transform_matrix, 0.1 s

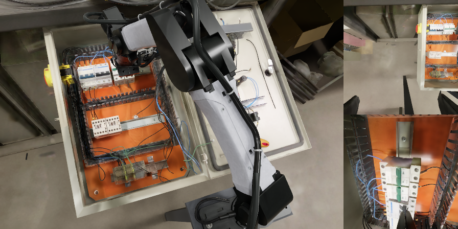R 520 -88 -134, 35 -3 -94, -94 -1 -35, 0. L 278 275 319, 47 1 -88, -2 -100 -2, 92. Camera 56 1 549, 34 -25 -91, -30 -94 15
right matrix: -0.003 -0.938 0.346 0.520 -1.000 -0.006 -0.026 -0.088 0.026 -0.346 -0.938 -0.134; gripper: 0.000
left matrix: 0.880 -0.016 0.475 0.278 -0.025 -1.000 0.012 0.275 0.474 -0.023 -0.880 0.319; gripper: 0.092

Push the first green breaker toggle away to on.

right matrix: -0.019 -0.929 0.369 0.532 -0.999 0.009 -0.031 -0.088 0.026 -0.369 -0.929 -0.142
